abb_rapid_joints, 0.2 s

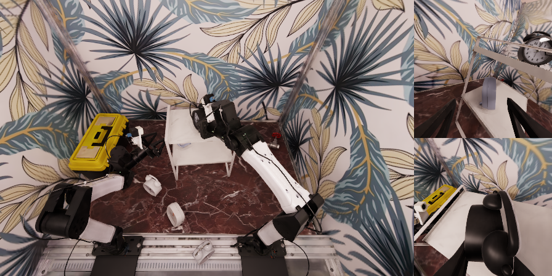R joints 35 88 101 -43 2 9, 376 -58 380, 73 47 -51, 46 -87 -14, 42. L joints -9 86 34 59 33 -22, 398 150 257, 74 -67 9, -66 -68 31, 83. Camera -104 -67 889, 62 -1 -78, 0 -100 1
T_ROB_R: MoveAbsJ [35.0,87.6,101.0,-42.6,1.8,9.4], vmax, fine, tool0;
T_ROB_R: g_MoveTo 41.7;
T_ROB_L: MoveAbsJ [-9.0,85.7,34.2,59.1,32.8,-21.6], vmax, fine, tool0;
T_ROB_L: g_MoveTo 82.7;

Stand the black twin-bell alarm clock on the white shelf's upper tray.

T_ROB_R: MoveAbsJ [35.0,86.8,98.6,-41.0,1.5,9.0], vmax, fine, tool0;
T_ROB_R: g_MoveTo 22.4;
T_ROB_L: g_MoveTo 83.6;
